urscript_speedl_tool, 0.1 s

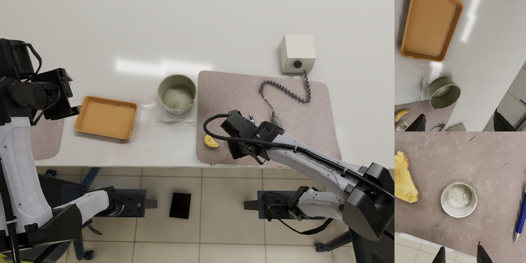R 141 795 199, -4 98 20, 94 -3 34, 28. L -328 554 279, 1 87 49, -25 -47 85, 65. Camera 871, -1 95 30, 100 1 0

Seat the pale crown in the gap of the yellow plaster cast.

speedl(in_tool([0.069, 0.047, 0.012, -0.29, -0.28, -0.41]), a=5) # right
rq_move(165) # right
speedl(in_tool([0.000, 0.000, 0.000, 0.00, 0.00, 0.00]), a=5) # left
rq_move(76) # left
